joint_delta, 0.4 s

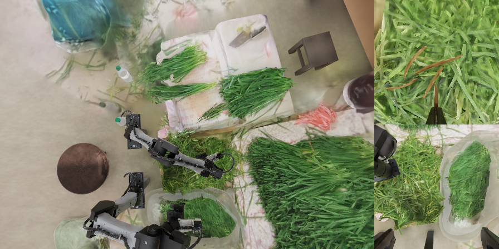R joints -14 78 98 -84 -6 -12, 278 -226 580, 45 -1 -89, -1 -100 0, 93. L joints -29 139 105 -57 -8 -46, 408 -22 247, 6 13 -99, 30 -95 -11, 3. Camera 305 109 1439, 2 7 -100, 100 -7 1

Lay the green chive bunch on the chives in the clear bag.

R500500500500500500501 L489514491522509514519
